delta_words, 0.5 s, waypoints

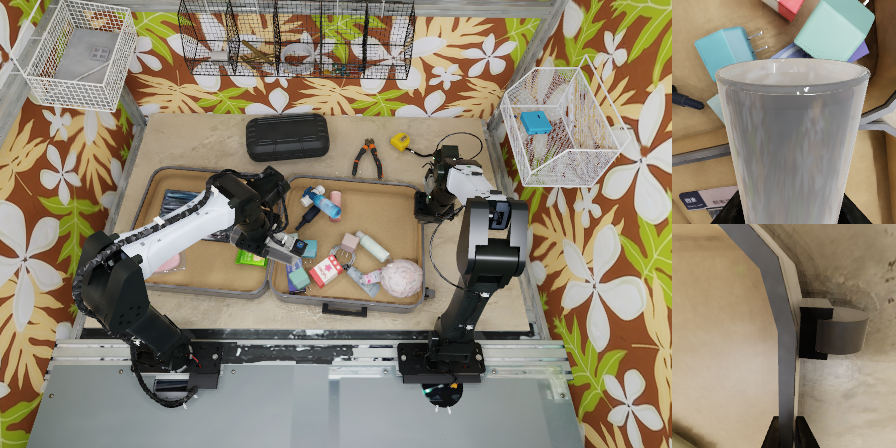R 252 906 504, -15 99 7, 98 15 -8, 9. L -147 830 390, 9 99 7, -37 10 -92, 47. Camera 958, 2 88 47, 100 -2 0

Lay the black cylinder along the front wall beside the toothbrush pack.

R close 4 L left 98 down 22 near 34 tipnear 4 ccw 15 tipleft 4 close 45
